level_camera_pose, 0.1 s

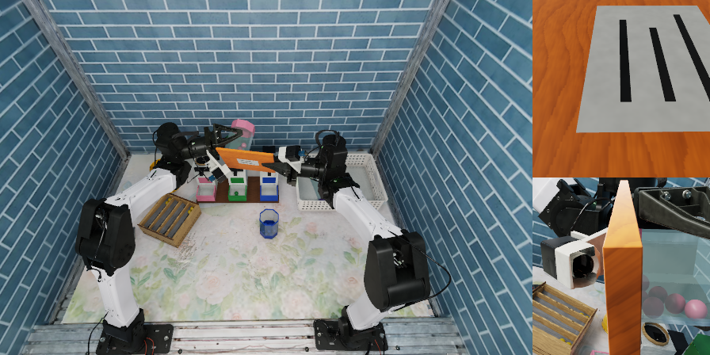R 2 536 496, -99 2 17, 15 -40 90, 6. L -75 504 562, 98 -13 14, 7 92 38, 65. Camera 867, 0 77 64, 100 0 0
R500634374401502517515460590006 L481626391598487514507592538065

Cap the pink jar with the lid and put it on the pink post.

R502629376402502520514439578000 L482619391596475513512578561041
